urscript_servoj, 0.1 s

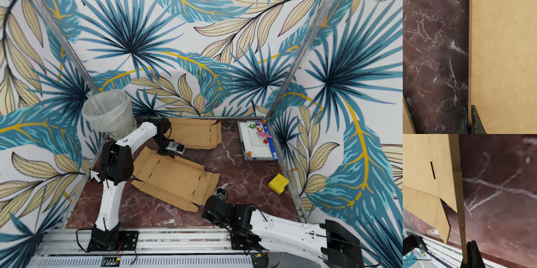R joints 65 54 20 -22 -1 87, 95 -91 37, 20 51 -83, -32 -77 -55, 0. L joints -20 135 118 -76 25 91, 393 87 51, -21 -37 -90, -93 37 7, 3. Camera -38 -64 798, 62 -1 -78, -1 -100 1
servoj([1.1333, 0.9404, 0.3475, -0.3890, -0.0187, 1.5226]) # right
rq_move(255) # right
servoj([-0.3527, 2.3543, 2.0553, -1.3323, 0.4312, 1.5881]) # left
rq_move(247) # left

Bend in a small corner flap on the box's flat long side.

servoj([1.1356, 1.0261, 0.3260, -0.2519, -0.0143, 1.5210]) # right
rq_move(255) # left
